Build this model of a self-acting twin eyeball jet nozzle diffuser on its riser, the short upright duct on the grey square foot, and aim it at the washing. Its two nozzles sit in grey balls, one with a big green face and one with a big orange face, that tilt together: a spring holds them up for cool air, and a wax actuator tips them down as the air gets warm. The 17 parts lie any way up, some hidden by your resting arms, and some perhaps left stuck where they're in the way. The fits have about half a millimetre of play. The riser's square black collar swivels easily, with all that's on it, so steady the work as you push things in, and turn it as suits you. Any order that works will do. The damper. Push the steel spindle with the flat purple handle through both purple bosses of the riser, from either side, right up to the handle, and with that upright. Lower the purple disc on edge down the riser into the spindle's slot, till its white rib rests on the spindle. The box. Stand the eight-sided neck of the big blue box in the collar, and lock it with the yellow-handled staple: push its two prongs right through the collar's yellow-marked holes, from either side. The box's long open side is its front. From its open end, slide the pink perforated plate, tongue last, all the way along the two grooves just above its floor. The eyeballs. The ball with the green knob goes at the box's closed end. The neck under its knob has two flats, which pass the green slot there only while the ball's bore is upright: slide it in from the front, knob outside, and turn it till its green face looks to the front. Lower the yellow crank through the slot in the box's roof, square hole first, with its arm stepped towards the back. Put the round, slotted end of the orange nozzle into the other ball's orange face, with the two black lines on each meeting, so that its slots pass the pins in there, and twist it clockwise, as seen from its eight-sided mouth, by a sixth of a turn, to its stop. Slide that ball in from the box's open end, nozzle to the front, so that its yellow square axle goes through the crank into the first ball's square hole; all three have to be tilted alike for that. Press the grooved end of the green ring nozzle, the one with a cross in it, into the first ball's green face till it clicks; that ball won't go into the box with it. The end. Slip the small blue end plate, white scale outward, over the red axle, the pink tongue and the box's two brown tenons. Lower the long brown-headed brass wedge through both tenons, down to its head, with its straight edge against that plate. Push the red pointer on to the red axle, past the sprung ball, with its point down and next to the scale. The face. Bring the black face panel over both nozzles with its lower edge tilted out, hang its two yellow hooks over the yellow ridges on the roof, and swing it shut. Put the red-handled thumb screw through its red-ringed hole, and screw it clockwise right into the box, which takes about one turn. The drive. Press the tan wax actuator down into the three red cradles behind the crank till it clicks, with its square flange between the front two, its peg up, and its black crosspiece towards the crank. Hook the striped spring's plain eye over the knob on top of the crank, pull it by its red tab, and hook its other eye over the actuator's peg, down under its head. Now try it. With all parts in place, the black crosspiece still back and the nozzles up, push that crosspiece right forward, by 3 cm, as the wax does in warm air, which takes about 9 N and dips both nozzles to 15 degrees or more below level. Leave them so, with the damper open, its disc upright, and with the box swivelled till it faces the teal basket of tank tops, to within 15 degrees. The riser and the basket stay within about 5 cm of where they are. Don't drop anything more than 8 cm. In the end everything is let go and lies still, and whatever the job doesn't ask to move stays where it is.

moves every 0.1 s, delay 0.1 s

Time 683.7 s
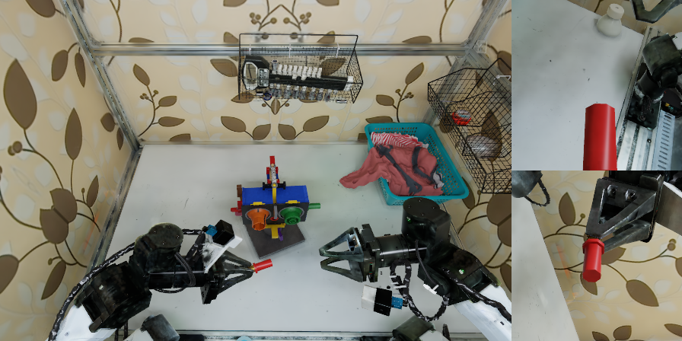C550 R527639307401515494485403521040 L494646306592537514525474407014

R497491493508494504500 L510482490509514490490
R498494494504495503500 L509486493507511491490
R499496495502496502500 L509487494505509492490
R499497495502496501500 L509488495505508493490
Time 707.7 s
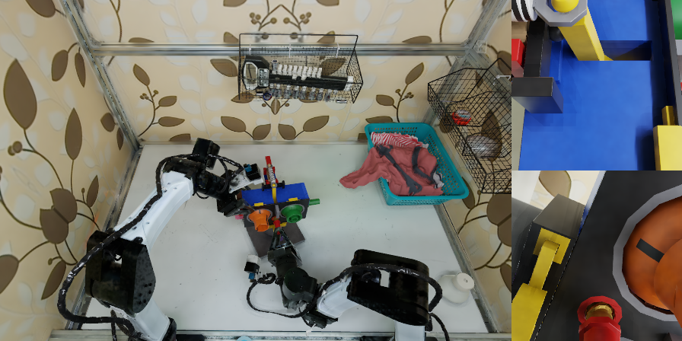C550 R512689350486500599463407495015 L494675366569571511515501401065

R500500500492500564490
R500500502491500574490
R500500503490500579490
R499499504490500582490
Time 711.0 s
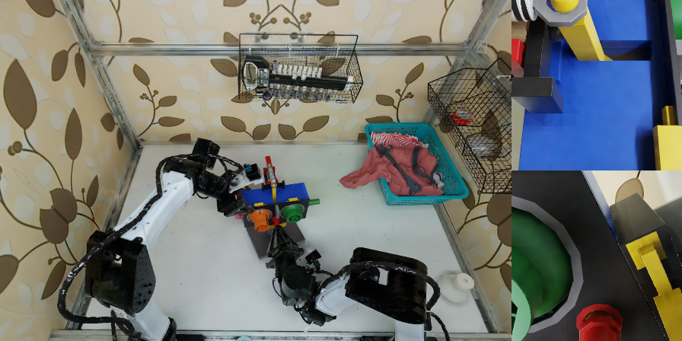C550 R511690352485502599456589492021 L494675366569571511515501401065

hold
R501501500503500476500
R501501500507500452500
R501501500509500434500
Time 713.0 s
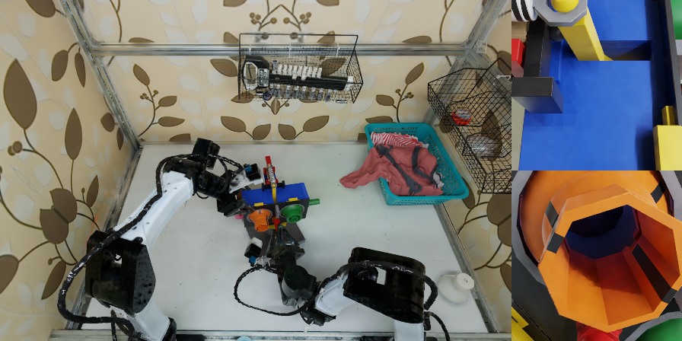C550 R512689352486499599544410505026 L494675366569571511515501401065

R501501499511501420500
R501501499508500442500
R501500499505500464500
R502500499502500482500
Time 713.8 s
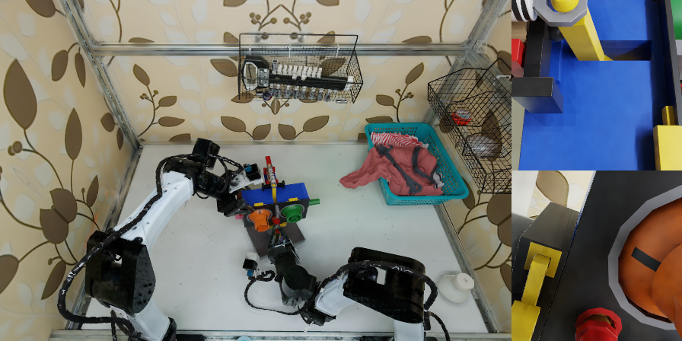C550 R512689352486499599466406494026 L494675366569571511515501401065

hold
R501500500500500501474
R500499501500500501474
R500499501500500501485
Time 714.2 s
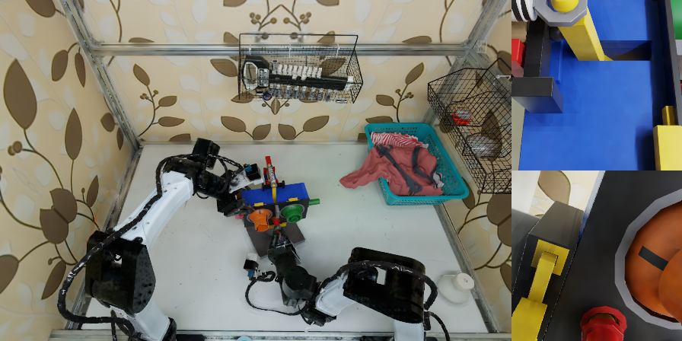C550 R512690352486499599465406494015 L494675366569571511515501401065

R500499501500500501485
R500499502500500501485
R500499503
R500499503
R500499503
R500499503
R500499503497500524490
R500499503494500546490
R500499502491499565490
R500499501490499575490
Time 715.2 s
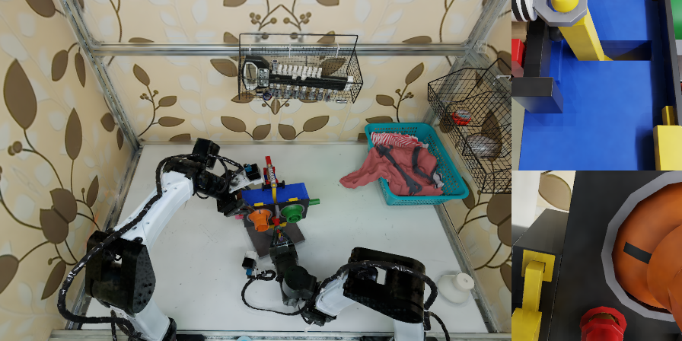C550 R512690352486499599487401497015 L494675366569571511515501401065

R500499501489500579490
R501499500489500582490
R501499500489500583490
R500499500489500584490
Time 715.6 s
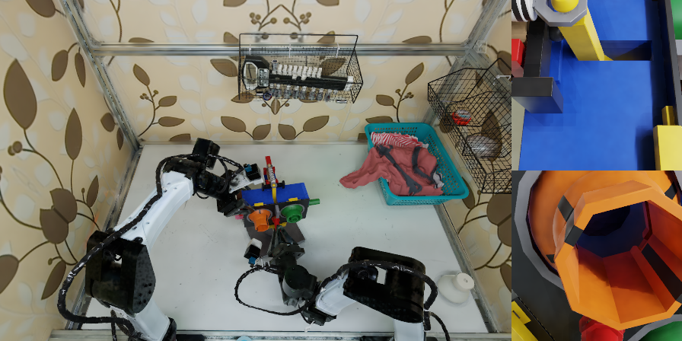C550 R512690352486499599556418508015 L494675366569571511515501401065

R500499500488500584490
R500499500488500584490
R500500502488500584490
R500500503488500583490
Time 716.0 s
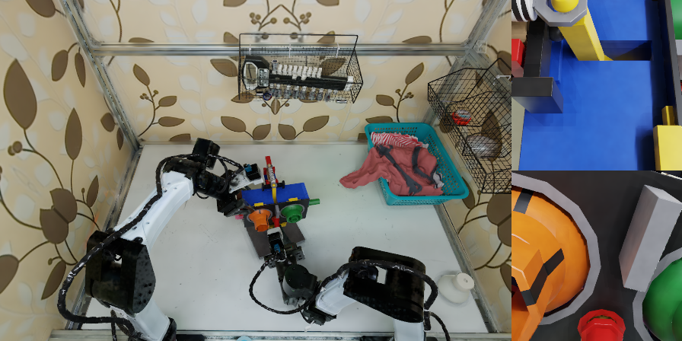C550 R512690353486500599598483514015 L494675366569571511515501401065

R500500503488500583490
R500500502488500583490
R500500502488500583490
R499500503488500583490
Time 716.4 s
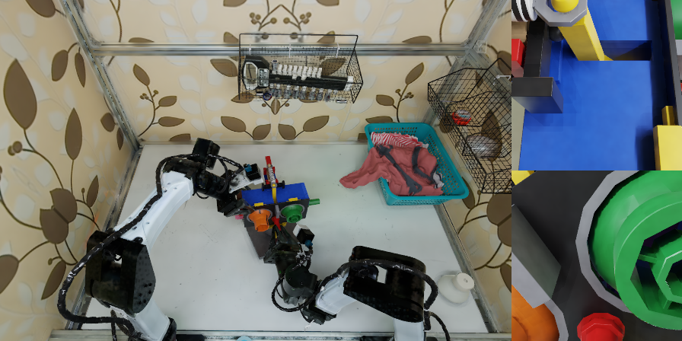C550 R512690353485501599580559512015 L494675366569571511515501401065

R499501503488500583490
R499501503488500582490
R499501503488500582490
R499501502488500582490
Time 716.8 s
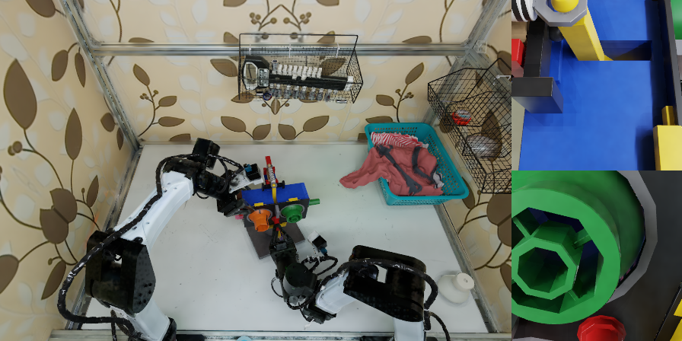C550 R512690353484501599513599501015 L494675366569571511515501401065

R499500502491501559490
R499500502494501537490
R499500501497501518490
R499500501498501509490
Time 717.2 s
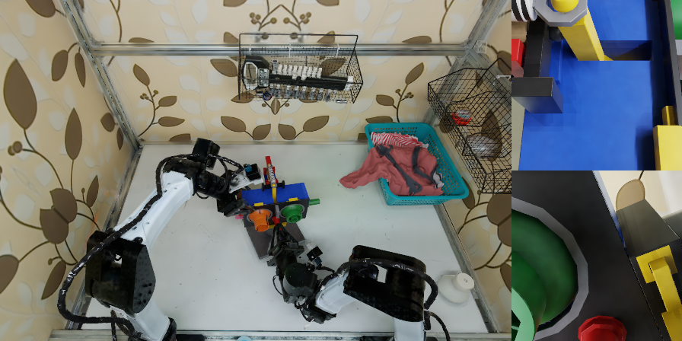C550 R512690354484501599459591493015 L494675366569571511515501401065

R500500500500500500490
R500500500500500500490
hold
hold
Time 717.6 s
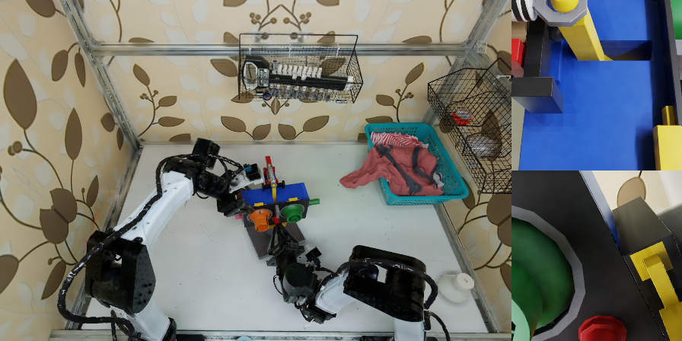C550 R512690354484501599455589492015 L494675366569571511515501401065

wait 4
R500500500500500499514
R500500500500500499511
R500500500500500499509
hold
R498499498
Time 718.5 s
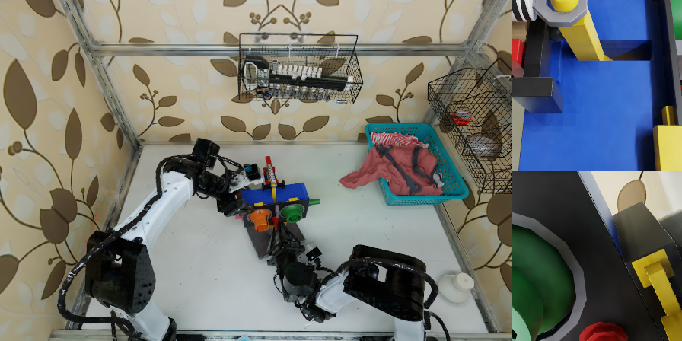C550 R512690354485501599455589492026 L494675366569571511515501401065

R499499499
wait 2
R498499499504500476500
R498500499507501451500
R498500500509502434500
R499500500510502426500
R498500500511501422500
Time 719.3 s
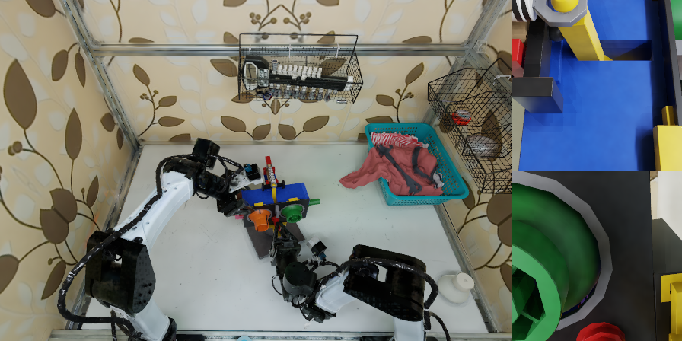C550 R512690354485501599495600498026 L494675366569571511515501401065

R499501499511501420500
R499501499511501419500
R499501499511501419500
R499501499508501441500
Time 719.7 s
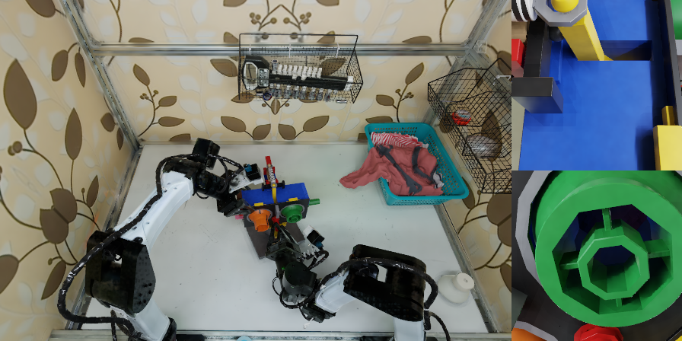C550 R512690354486501599565575508026 L494675366569571511515501401065

R499500499505501464500
R499500499503501482500
R499499499502501491500
R499499499501500496474
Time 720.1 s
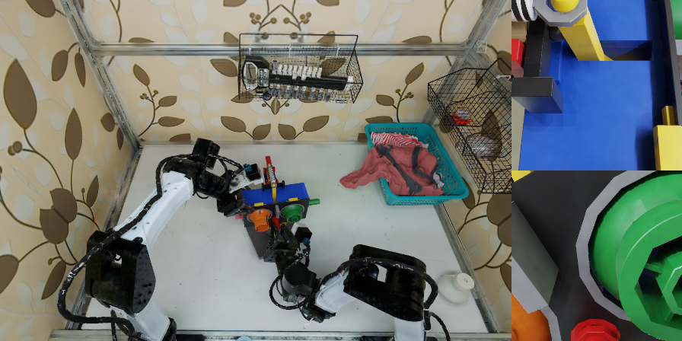C550 R512690354486501599589544512026 L494675366569571511515501401065

R499499501501500499474
R501500501500501500486
R500500501500501501486
R500500501500501502486
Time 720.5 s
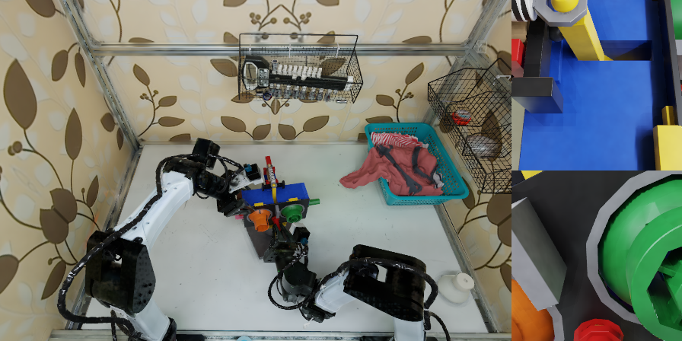C550 R512690354486501599591540512015 L494675366569571511515501401065

R500500506
R500500506
R499500506
R498500504
R498500503497500524490
R498500503494500547490
R498500502491500566490
R498500502490500576490
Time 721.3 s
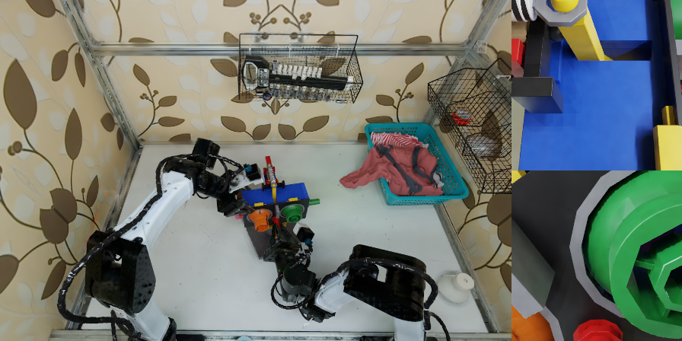C550 R512690354486501599582557511015 L494675366569571511515501401065

R500500500500500500490
R500500500500500500490
R500500500501500495490
hold
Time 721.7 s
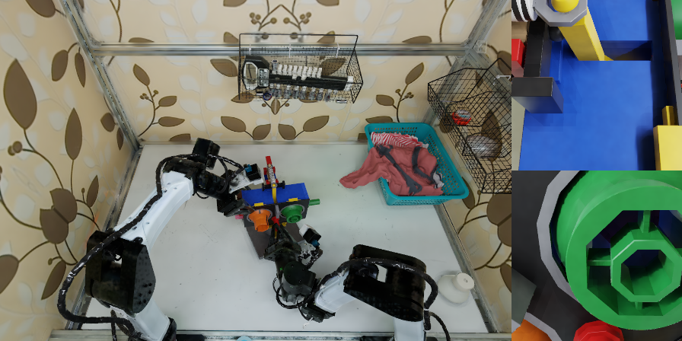C550 R512690354486502599569571509015 L494675366569571511515501401065

hold
R502501501500501502514
R502500501500501502512
R501500501500501502510
hold
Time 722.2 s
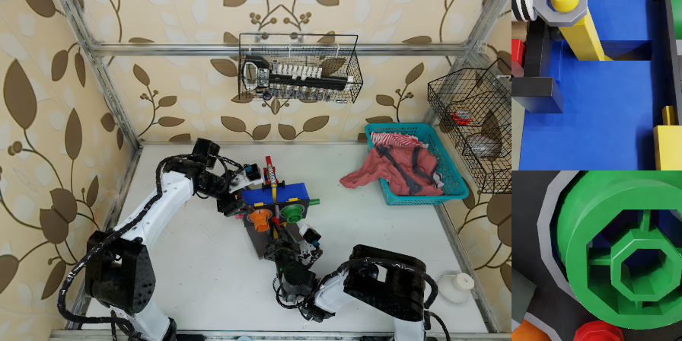C550 R512690354486502599569571509027 L494675366569571511515501401065

hold
hold
R502501488
R504502475
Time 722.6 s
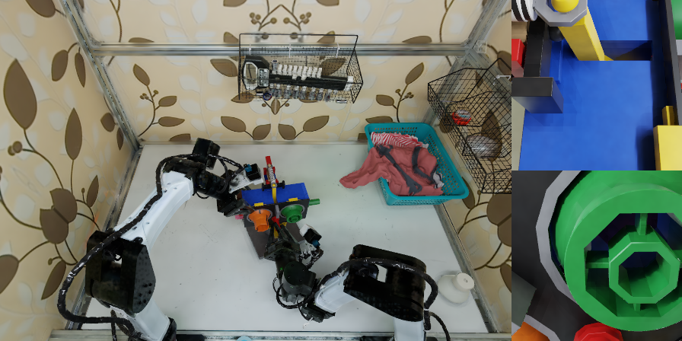C550 R512690354487501599569572508027 L494675366569571511515501401065

R518499469498500490500
R533496469496502480500
R549488482494504471500
R554488490492504463500
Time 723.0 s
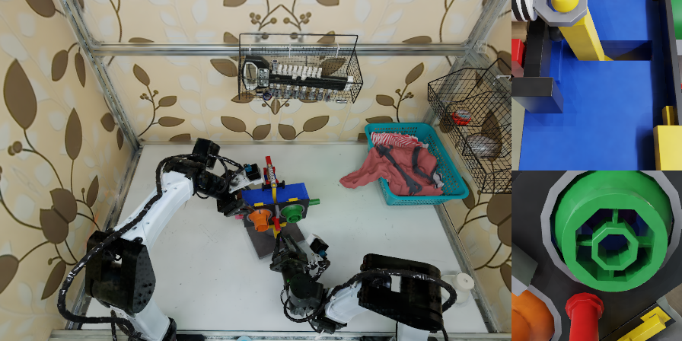C550 R518688346487504599573568507027 L494675366569571511515501401065

R557498493486502455500
R560508494481501449500
R564516493475498447500
R566519492470496446500
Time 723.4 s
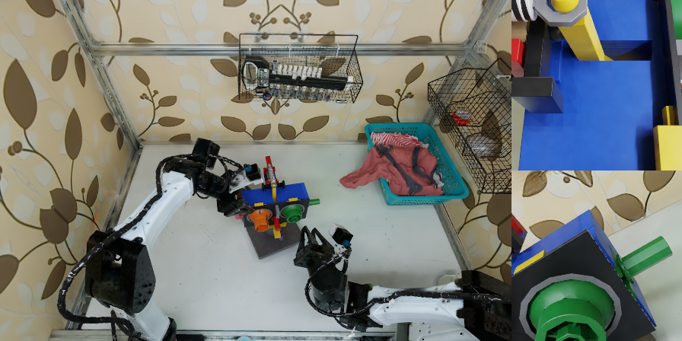C550 R534678345494513599588547499027 L494675366569571511515501401065

R571515490464493449500
R578511487459491453500
R583510483454489459500
R584513478450486465500
